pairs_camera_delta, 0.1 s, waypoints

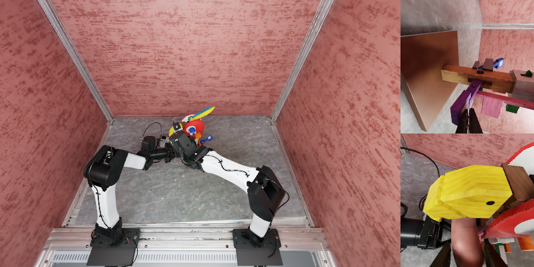R -89 37 823, -26 -28 93, 91 -39 14, 34. L -109 98 957, 89 -8 44, 27 -69 -67, 0. Camera 889, 0 -64 -77

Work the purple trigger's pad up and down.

R: position x=+0 y=-3 z=-3 rotation rx=+0.2 ry=+0.1 rz=+0.1 grip=-34 | L: position x=+2 y=+8 z=+16 rotation rx=-0.7 ry=-0.8 rz=-0.8
